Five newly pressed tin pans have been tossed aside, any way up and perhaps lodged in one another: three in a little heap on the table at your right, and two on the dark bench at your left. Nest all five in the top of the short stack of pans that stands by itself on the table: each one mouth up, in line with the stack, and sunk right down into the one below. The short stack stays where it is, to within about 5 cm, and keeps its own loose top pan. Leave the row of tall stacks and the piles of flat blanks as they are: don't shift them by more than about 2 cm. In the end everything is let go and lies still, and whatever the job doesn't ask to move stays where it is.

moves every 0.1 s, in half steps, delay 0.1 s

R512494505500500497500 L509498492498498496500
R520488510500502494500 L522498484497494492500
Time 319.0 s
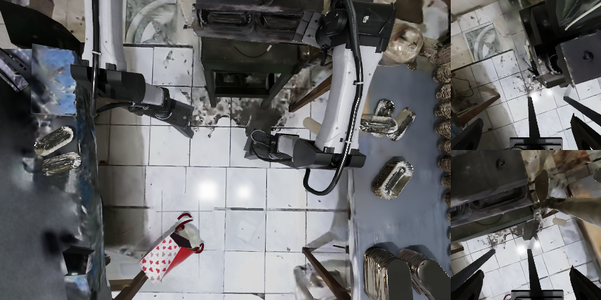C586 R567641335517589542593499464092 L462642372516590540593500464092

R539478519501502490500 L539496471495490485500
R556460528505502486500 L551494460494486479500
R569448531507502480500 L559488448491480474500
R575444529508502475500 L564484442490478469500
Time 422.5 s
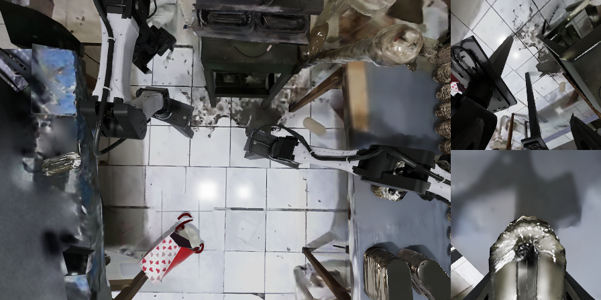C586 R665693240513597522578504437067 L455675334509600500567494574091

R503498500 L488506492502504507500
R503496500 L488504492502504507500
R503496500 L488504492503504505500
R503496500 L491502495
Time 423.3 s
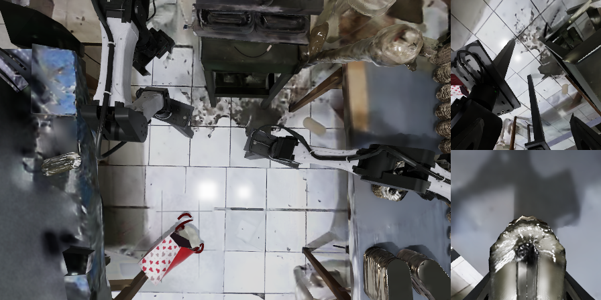C586 R665693240513597520578503438067 L453676333507600501569495572091

hold
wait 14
R500498500500500500520 L487502499500498503500
R500496500500500500520 L473504500502496507500
R500486500500500497522 L451508494505496512500
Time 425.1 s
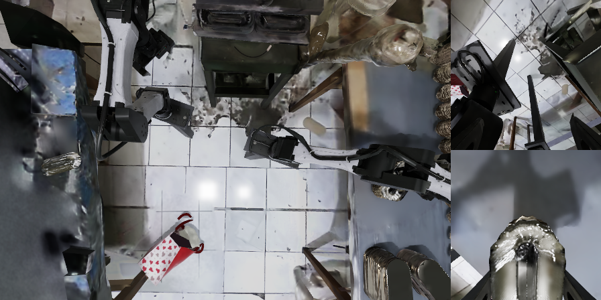C586 R666693240513597520578502438085 L452676333506600501568495573091

R500476500500500497507 L434512493505496518500
R500456500 L423514485506496524500
R500440500498500496500 L415518481503496527500
R500438500500500494500 L415520473499494528500
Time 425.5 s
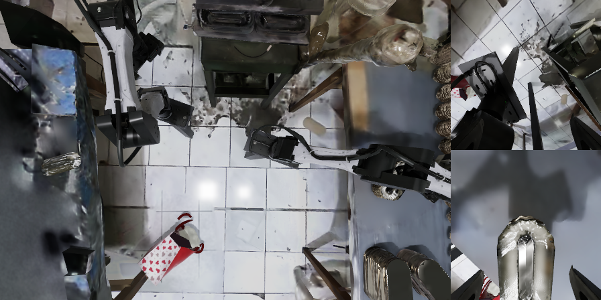C586 R667687240515597520578500438091 L441679331498600505561497579091

R497444500500500494500 L414522467496494529500
R497450500 L417524461495490527500
R497456500 L419526458492490527500
R497468500 L425528452490488526500
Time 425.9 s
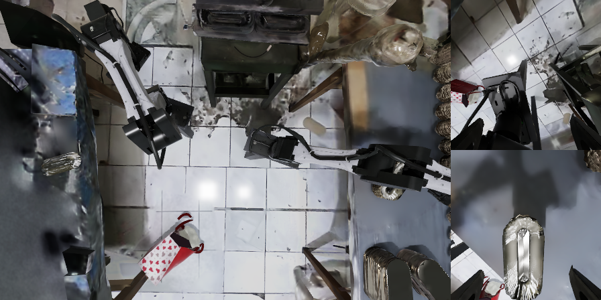C586 R667677240518597519578497438091 L428683326484599506552504586091

R499484501501500499500 L427530449489486525500
L431530445489482522500
R495506503 L434532445487480521500
R493506502 L437532442487480518500
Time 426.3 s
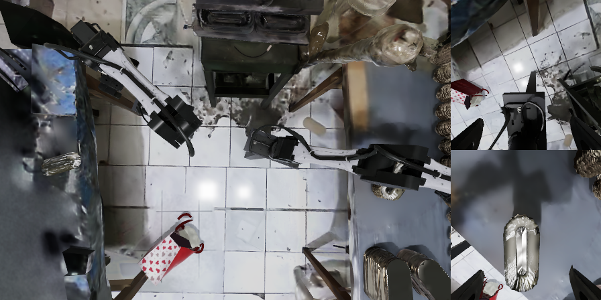C586 R667674239520596518578495438091 L417689319471596500537511592091

R493506502 L440532441488478516500
R495506503 L441530440490480515500
R495506503 L444530440491480513500
R496506502 L448532438492480512500
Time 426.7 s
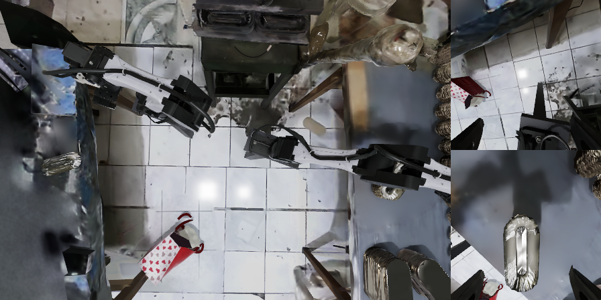C586 R667674240520596518578496438091 L404695309460591492517516597091

R496506502 L451534438492482509500
R497506500 L452532436494482510500
R497506500 L452532439496484510500
R499506499 L457530440499484510500
